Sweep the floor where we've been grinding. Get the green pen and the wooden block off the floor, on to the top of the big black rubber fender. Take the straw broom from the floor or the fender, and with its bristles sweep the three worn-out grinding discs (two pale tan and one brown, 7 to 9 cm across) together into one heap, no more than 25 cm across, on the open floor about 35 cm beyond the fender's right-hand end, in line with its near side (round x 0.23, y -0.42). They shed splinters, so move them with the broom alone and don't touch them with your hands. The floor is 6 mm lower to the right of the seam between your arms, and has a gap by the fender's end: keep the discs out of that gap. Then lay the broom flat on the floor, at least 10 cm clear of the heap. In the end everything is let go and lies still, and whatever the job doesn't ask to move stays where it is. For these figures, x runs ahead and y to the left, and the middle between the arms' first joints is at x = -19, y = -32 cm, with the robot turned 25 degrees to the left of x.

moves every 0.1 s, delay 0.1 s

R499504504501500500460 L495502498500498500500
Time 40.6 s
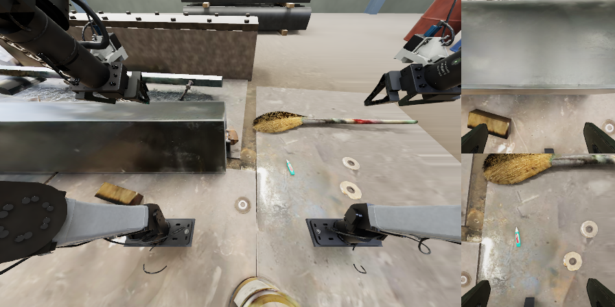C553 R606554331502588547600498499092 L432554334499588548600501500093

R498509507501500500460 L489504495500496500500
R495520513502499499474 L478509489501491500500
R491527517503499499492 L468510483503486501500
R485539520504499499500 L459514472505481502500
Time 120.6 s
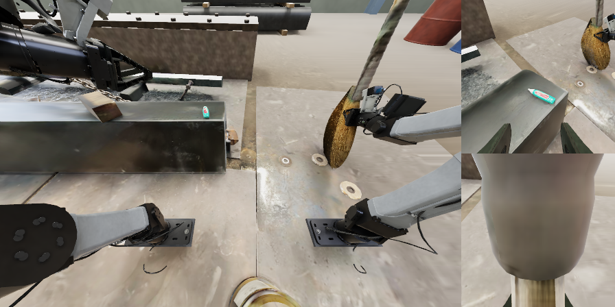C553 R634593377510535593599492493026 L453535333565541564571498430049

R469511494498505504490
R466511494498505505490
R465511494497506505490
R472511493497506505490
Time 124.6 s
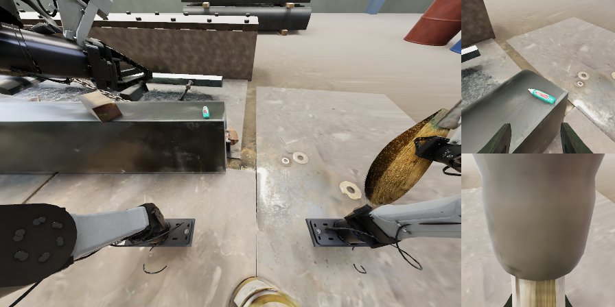C553 R668587326537538585592499460026 L453535333565541564571498430049

R509502491500500497490
R509502492499500497490
R507500494499499496490
R506498496500499496490
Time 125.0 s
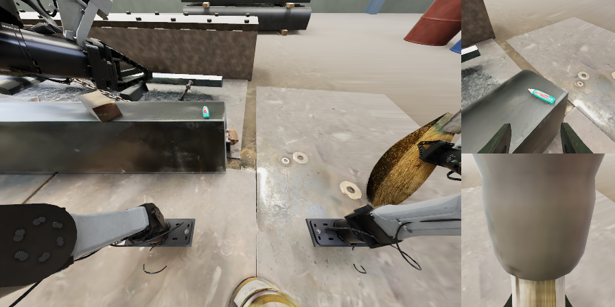C553 R671588323538538584591500459026 L453535333565541564571498430049

R505499496500499496490
R506501495499500497490
R507501494499500497490
R505500496499500497490
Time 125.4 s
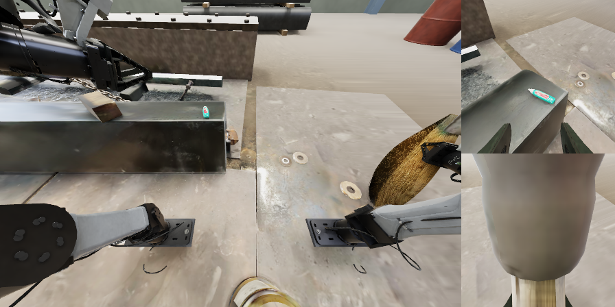C553 R673588321539537584591499458026 L453535333565541564571498430049

R503499498499499497490
R501499500499499497490
R501499500499499497490
hold
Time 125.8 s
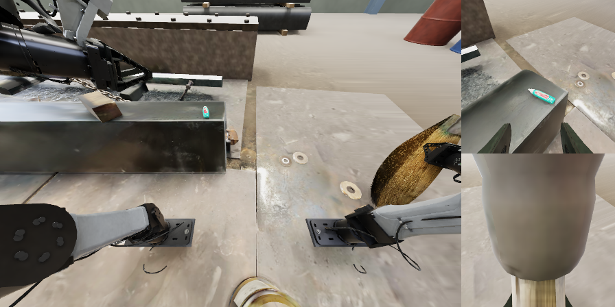C553 R673588321539537584591499458026 L453535333565541564571498430049

hold
R501506499500499497490
R502511500500498496490
R500519500500498497490
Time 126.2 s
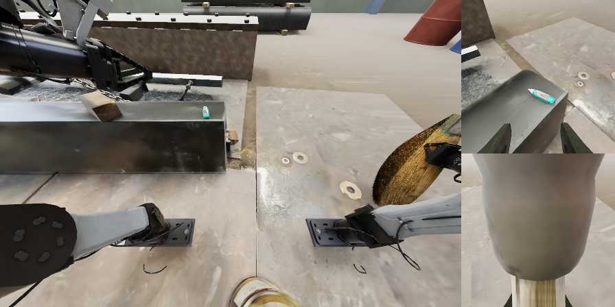C553 R675587321540534585591494459026 L453535333565541564571498430049

R496529499
R492529498498499503490
R491526497498500504490
R488518498499500503490
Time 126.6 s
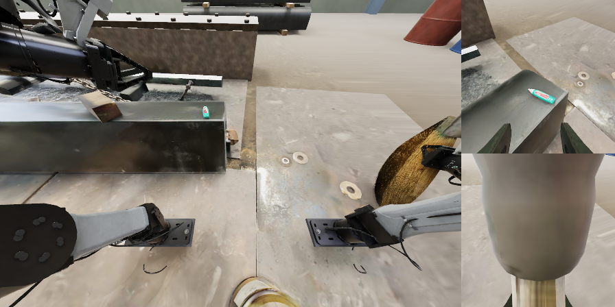C553 R676592322539534586592492461026 L453535333565541564571498430049

R486513501
R479513504499500503490
R474511506499501503490
R469510510499501503490
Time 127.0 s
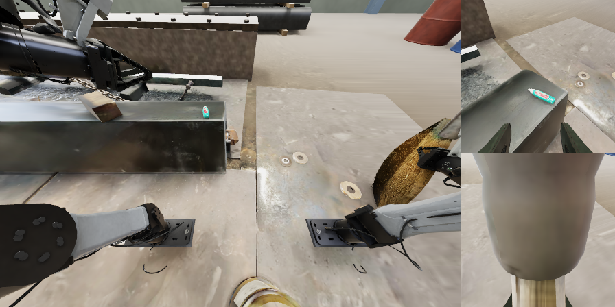C553 R673593323540533586592490461026 L453535333565541564571498430049

R468510510499501504490
R469510509499503505490
R469510508500504505490
R466510509500504505490
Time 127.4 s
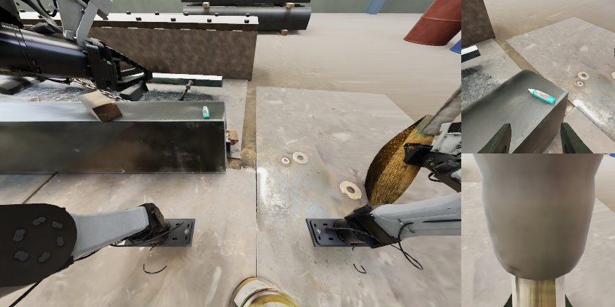C553 R664593328537533587593489464026 L453535333565541564571498430049

R464510509500505505490
R464511509499506505490
R465510509499506505490
R468511508500507506490
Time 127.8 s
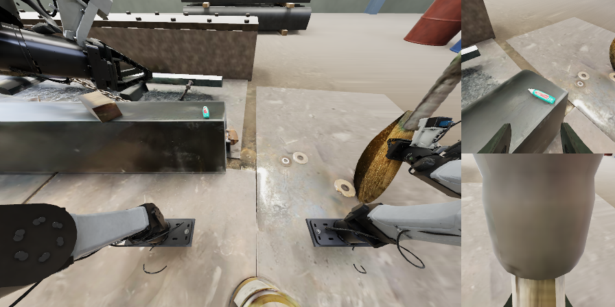C553 R651593333535533588594489467026 L453535333565541564571498430049

R470511506500508505490
R471511505499508505490
R471510505499508505490
R472510505499509505490
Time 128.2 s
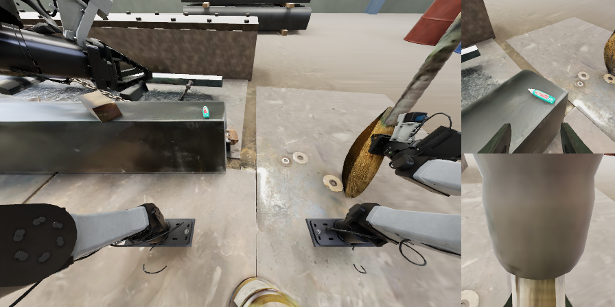C553 R640593339534534588594490468026 L453535333565541564571498430049

R474510504499509504490
R475510503499510503490
R477511502499510503490
R477510501500510503490
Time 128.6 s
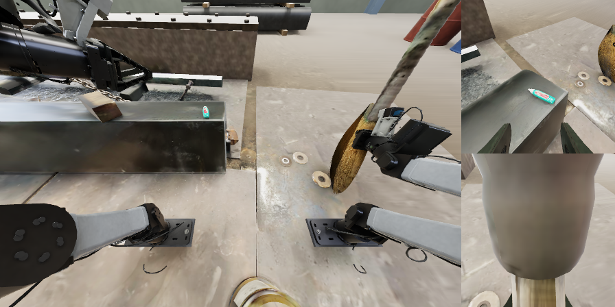C553 R628593345533534588595490469026 L453535333565541564571498430049

R478510501500510503490
R478510502500510503490
R479510503500510504490
R483509503500511503490
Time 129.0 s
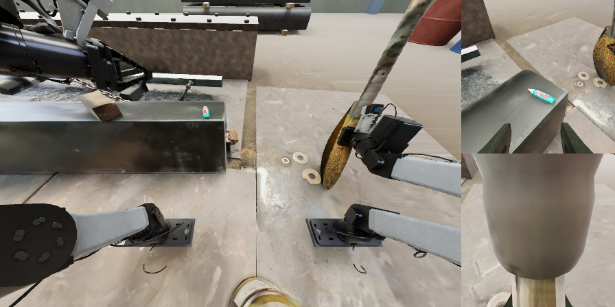C553 R617593348532534588595488470026 L453535333565541564571498430049

R484508503500511504490
R489506501501510506490
R493504500502509507490
R501493497502509507490
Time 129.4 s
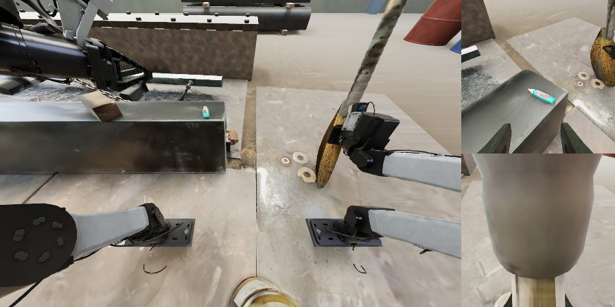C553 R611594351535534587594486468026 L453535333565541564571498430049

R504482495502508506490
R506475494503507505490
R507468496506506502490
R512470500507505501490
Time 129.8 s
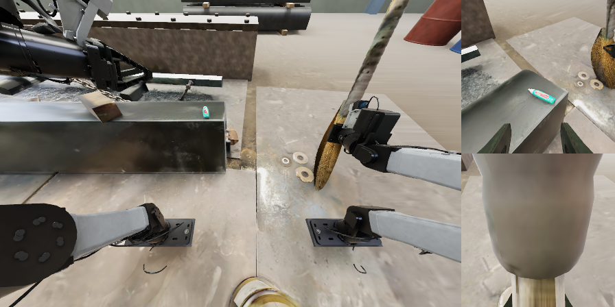C553 R611591350536540585593489466026 L453535333565541564571498430049

R516477501506505501490
R528483501504505501490
R536486502503504500490
R541485505502503499490
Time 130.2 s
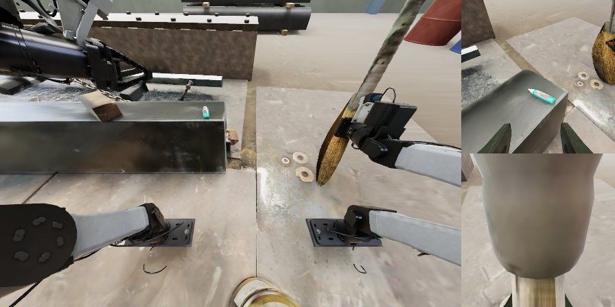C553 R618586351538537585592493462026 L453535333565541564571498430049

R541487508
R537487508
R536487509502499499490
R534486509
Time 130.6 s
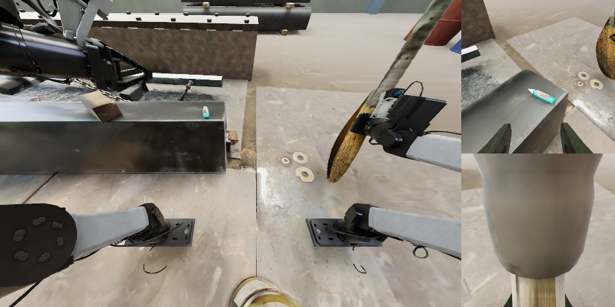C553 R633584353540538583591494460026 L453535333565541564571498430049

R532486509
R522487507502499498490
R518489506
R517489505
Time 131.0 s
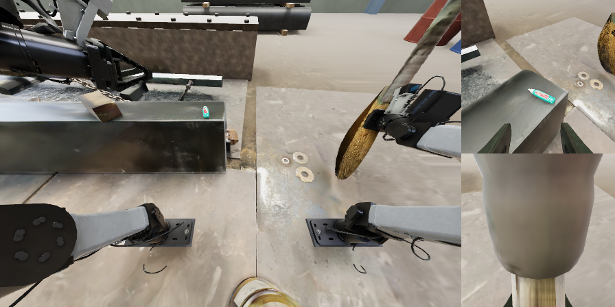C553 R641582355538538584592495461026 L453535333565541564571498430049

R518491503
R516491503
R513492502
R511493502
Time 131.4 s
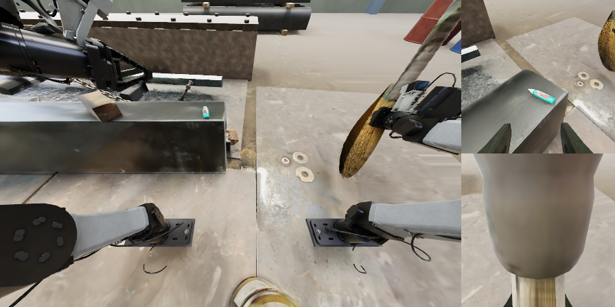C553 R646580356538537585592495461026 L453535333565541564571498430049

R511494501
R511495501
R512494501
R511494500
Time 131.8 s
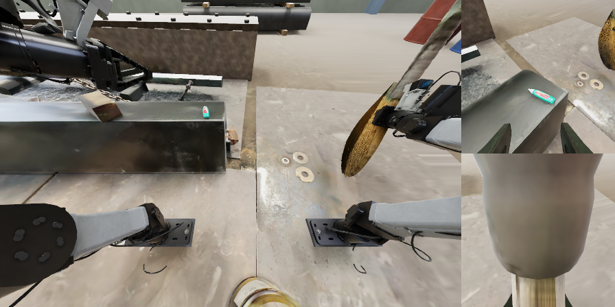C553 R648580357537537585592495462026 L453535333565541564571498430049

R508494500
R505495499
R504496499
R504497499
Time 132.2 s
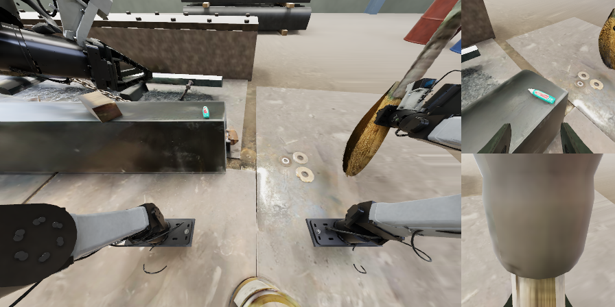C553 R649579357537537585592495462026 L453535333565541564571498430049

R504496499
R504497499
R504497499
R504498499
R503498499
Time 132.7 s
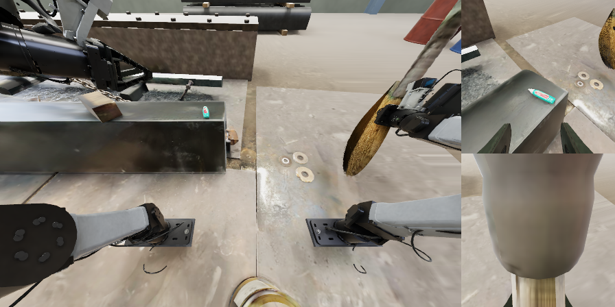C553 R650579357537536585592494462026 L453535333565541564571498430049

R502499499
hold
hold
hold
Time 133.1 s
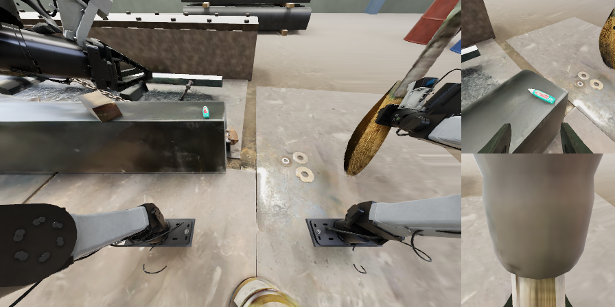C553 R650579357539536585592494461026 L453535333565541564571498430049

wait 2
R503501499499500499490
R507502499498500496490
R515504498495499491490
R521507498492499486490
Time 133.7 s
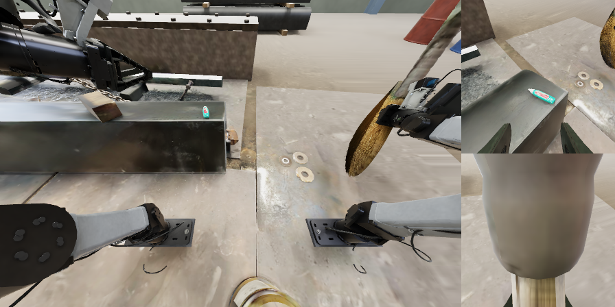C553 R652579357540536584591491460026 L453535333565541564571498430049

R527509496488498482490
R530509495486497478490
R532509494485497476490
R533509493484496476490
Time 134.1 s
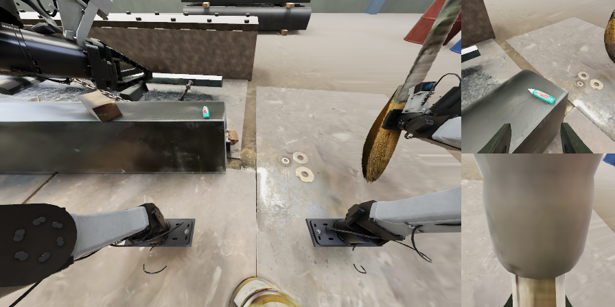C553 R662582355547538580588469463026 L453535333565541564571498430049

R532510492483496476490
R532511491482496476490
R531511490481496476490
R532512489481496477490
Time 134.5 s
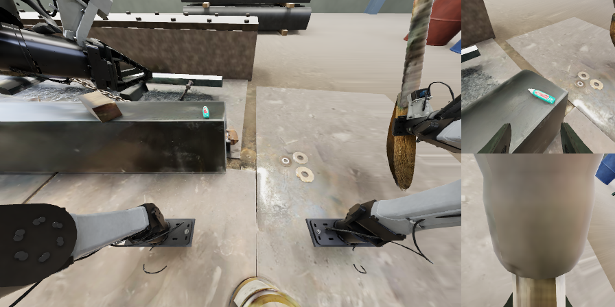C553 R673586351554539575579445472026 L453535333565541564571498430049

R533516487480496478490
R534521485480496478490
R522517490484497484490
R520521489485497486490
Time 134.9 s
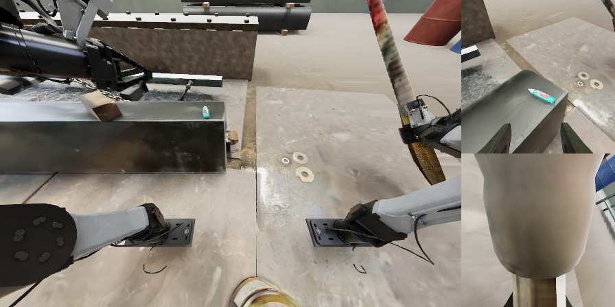C553 R684591347560540569566426485026 L453535333565541564571498430049

R520524489486497486490
R522527488486498487490
R520536484483498489490
R518539482483498489490
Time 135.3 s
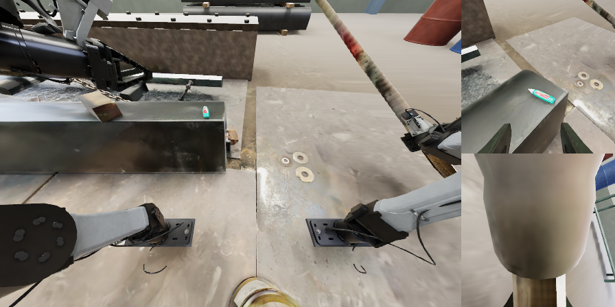C553 R692598343565539565555417494026 L453535333565541564571498430049

R518538481483498489490
R516541477482498490490
R514545475481499491490
R511545475481499491490
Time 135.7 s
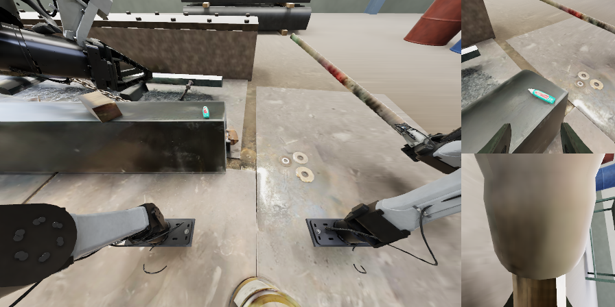C553 R700606337570538560544410506026 L453535333565541564571498430049

R508547473480499492490
R505550471479498493490
R503549471480498494490
R501552473481498495490
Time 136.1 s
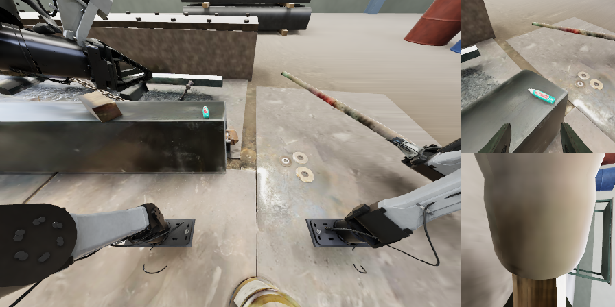C553 R706616330575538554533408520026 L453535333565541564571498430049

R498553476483499496490
R494545483486498498490
R490547487489499501490
R490548491493499502490
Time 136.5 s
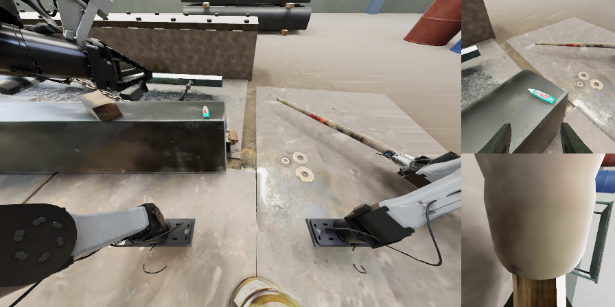C553 R709627325577539550527408530026 L453535333565541564571498430049

R489549493494499503490
R489550493495499504490
R492537495496500503490
R494528496496499501490
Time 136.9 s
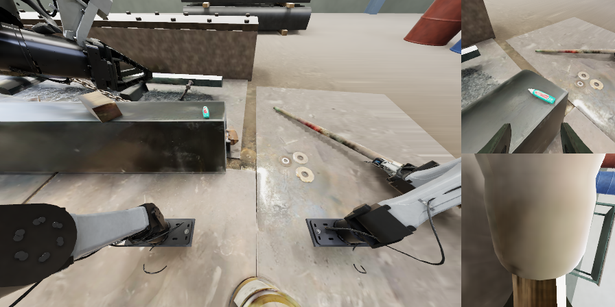C553 R707640324576541550529409531026 L453535333565541564571498430049

R495519497495499500490
R496516497495499500490
R495513496494499500490
R495511496494499499490
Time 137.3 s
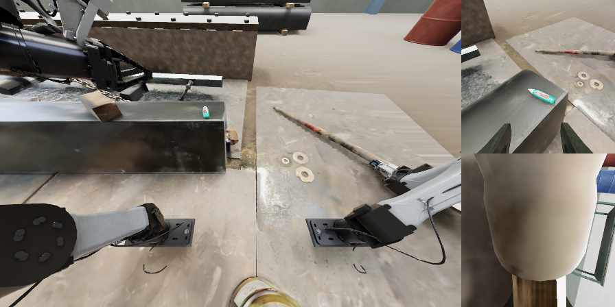C553 R707643324576541550530409530026 L453535333565541564571498430049

R495510496494499499529
R495510496494499500529
R494512495494499500521
R492513496496499502500
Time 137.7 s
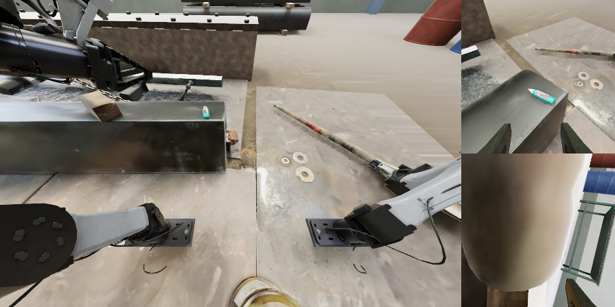C553 R708642324577540549526409533054 L453535333565541564571498430049

R492513497498499503500
R492513497498500504500
R488511495499500504500
R486507493499500503500
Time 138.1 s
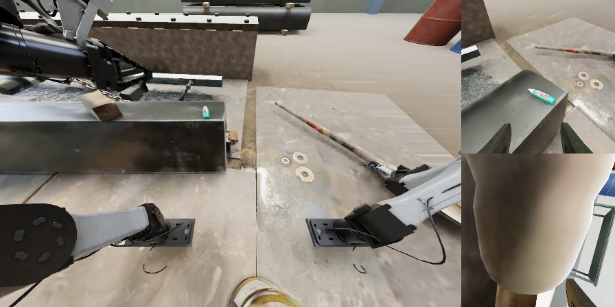C553 R707644324577542549527410535054 L453535333565541564571498430049

R479503489
R474499486
R469496483
R469491482
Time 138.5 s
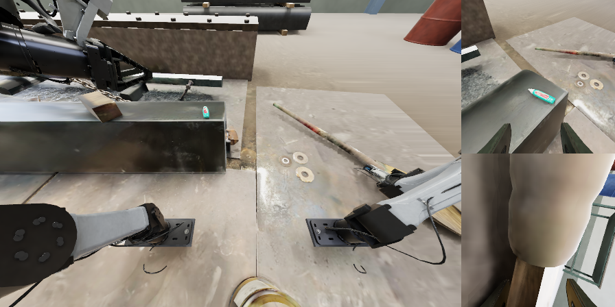C553 R698647319576544548528411536054 L453535333565541564571498430049

R469486482
R470482483
R475469486
R478460488
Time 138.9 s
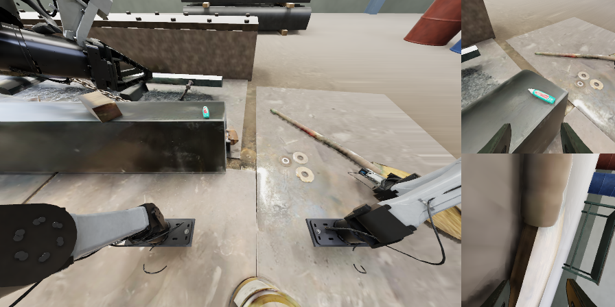C553 R688643313576544548528411537054 L453535333565541564571498430049

R483444491
R485434492
R487432493503500499500
R487433494503500498500
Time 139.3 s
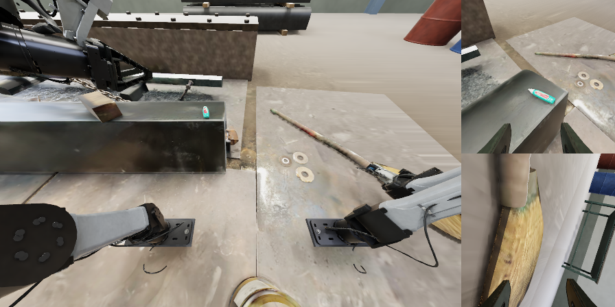C553 R684624310576544547529412537054 L453535333565541564571498430049

R488452496503499499500
R490466497
R491488498
R493496499
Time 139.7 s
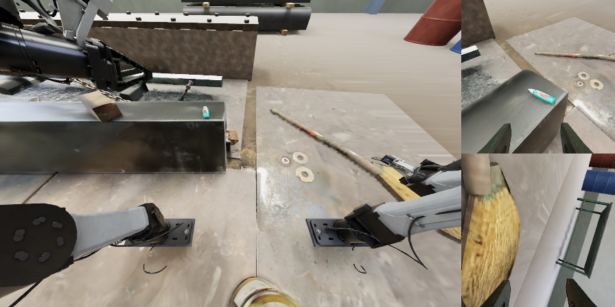C553 R682610308578542547527410536054 L453535333565541564571498430049

R494500500
R494501501501499503500
R494501501501499502500
R495500501
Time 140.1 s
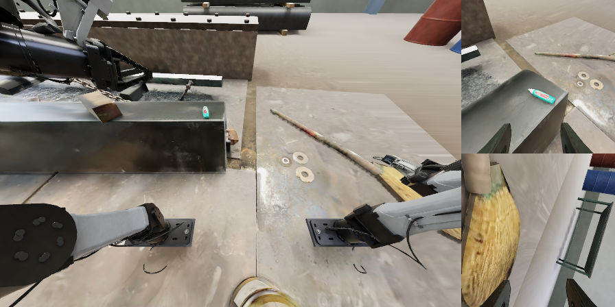C553 R682610308577543547527411536054 L453535333565541564571498430049

R495500502
R495502501
R496502501
R497502501
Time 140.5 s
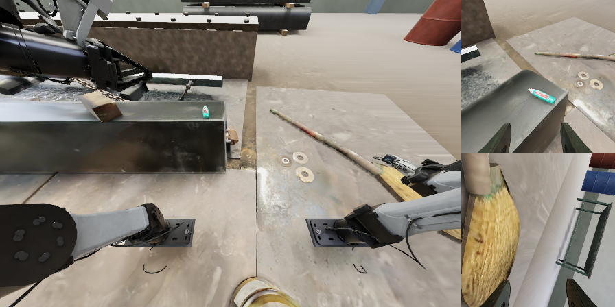C553 R681609308577542548527411536054 L453535333565541564571498430049

R499501501
hold
hold
hold
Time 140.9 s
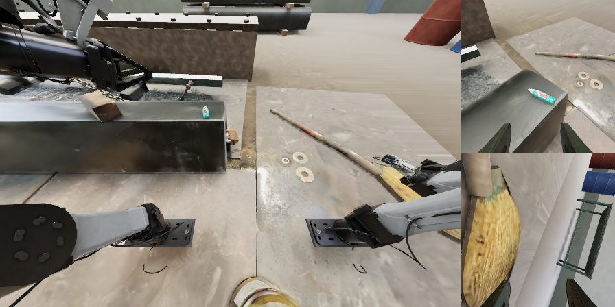C553 R681610308577542548528410535054 L453535333565541564571498430049

hold
hold
hold
hold
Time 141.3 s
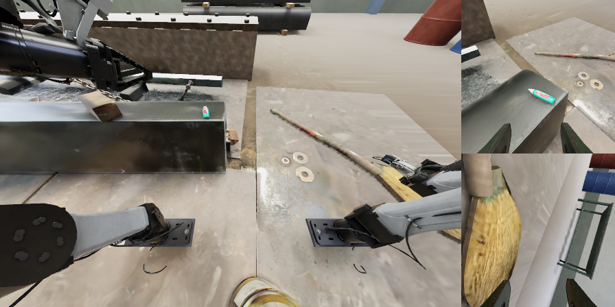C553 R681610308577543548528411535054 L453535333565541564571498430049

hold
hold
hold
hold
